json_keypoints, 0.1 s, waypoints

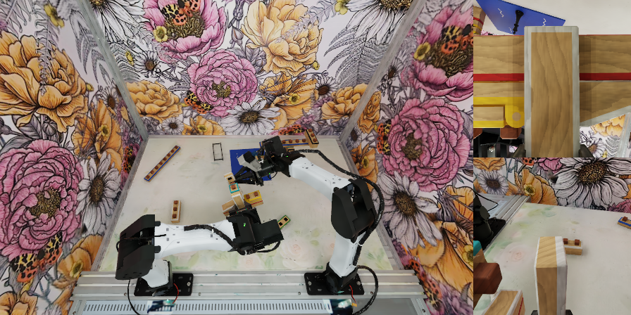R 310 46 217, -25 93 -28, 97 25 -2, 15. L 219 31 185, 89 8 -45, -21 95 -24, 31. Camera -124 54 866, 64 -1 -77, -1 -100 1
{"right": {"points": [340.0, -65.2, 249.7, 292.9, 41.7, 217.0, 327.0, 50.7, 216.3]}, "left": {"points": [112.5, 20.5, 239.4, 213.4, 54.6, 178.6, 224.4, 6.4, 191.0]}}

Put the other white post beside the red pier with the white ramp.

{"right": {"points": [339.2, -65.5, 249.4, 300.1, 43.7, 216.9, 319.4, 48.7, 216.9]}, "left": {"points": [120.2, 22.3, 241.1, 222.9, 42.8, 181.7, 227.6, 24.1, 186.8]}}
